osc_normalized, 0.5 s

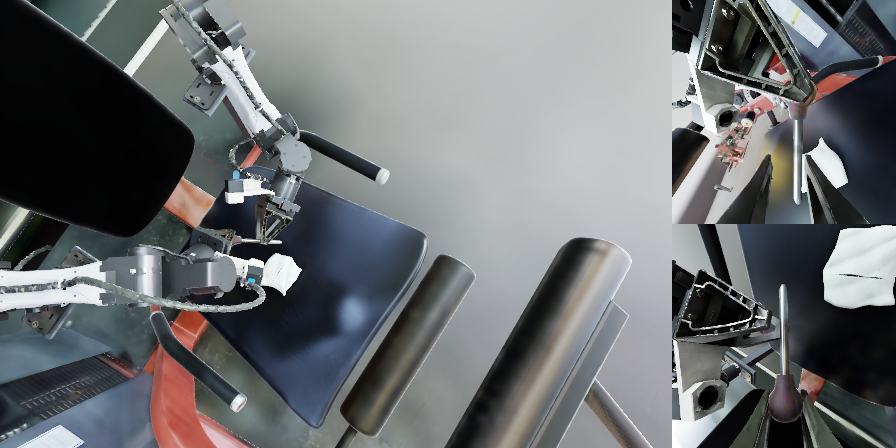R 311 0 251, -2 54 -84, 15 -83 -54, 28. L 364 41 229, 17 -98 -10, -52 0 -85, 33. Camera 540 49 1072, -7 11 -99, 84 54 0

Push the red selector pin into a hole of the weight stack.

[0.003, -0.002, 0.002, 0.003, -0.002, 0.000, 1.00, -0.027, 0.156, 0.041, -0.004, -0.001, -0.009, 0.12]
